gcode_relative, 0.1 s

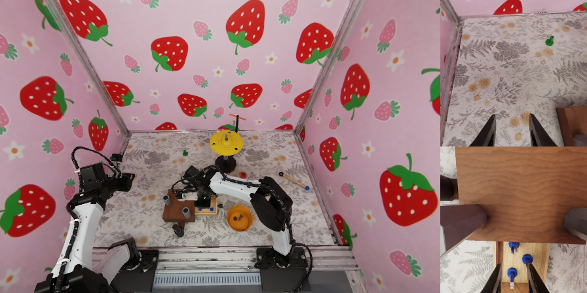R 213 39 80, 0 25 -97, 100 0 0, 29. L 289 346 205, 75 -7 -66, -9 -100 0, 37. Camera -126 -56 898, 64 0 -77, -1 -100 -1

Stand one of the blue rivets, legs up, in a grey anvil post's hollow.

T1 G91 G1 X1.0 Y1.4 Z-6.3 A0.4 B-0.4 C-0.1 S28.1
T2 G91 G1 X0.0 Y0.0 Z0.0 A0.0 B0.0 C0.0 S38.2
